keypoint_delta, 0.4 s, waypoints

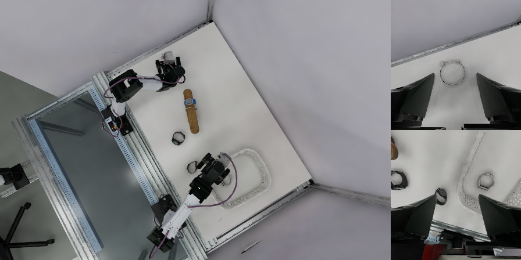R 99 1216 -42, 35 83 43, 77 0 -63, 85. L -143 1343 565, -16 32 94, 99 1 16, 84. Camera 1397, 1 99 12, 100 -1 0

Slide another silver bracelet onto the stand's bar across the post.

R500501499504500498496500503 L493546514499495504491495498
